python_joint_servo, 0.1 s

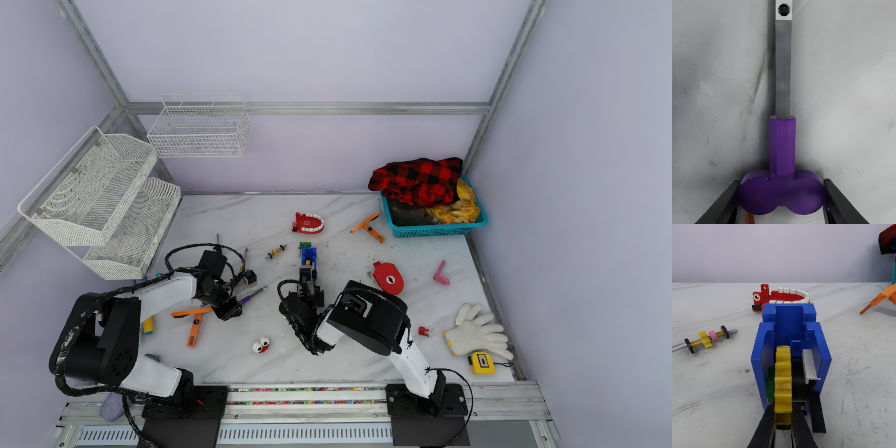R joints 62 123 48 50 56 22, 328 11 55, 97 3 -26, 4 -100 0, 11. L joints -9 88 41 -34 8 41, 253 238 17, 13 -16 -98, -77 -64 1, 54. Camera -105 -70 883, 62 -1 -79, -1 -100 1
right.servo_j([1.080, 2.143, 0.837, 0.864, 0.979, 0.382])
right.gripper.move(0.011)
left.servo_j([-0.153, 1.530, 0.714, -0.600, 0.142, 0.708])
left.gripper.move(0.054)

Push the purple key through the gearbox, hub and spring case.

right.gripper.move(0.000)
left.servo_j([-0.154, 1.507, 0.737, -0.644, 0.142, 0.708])
left.gripper.move(0.014)
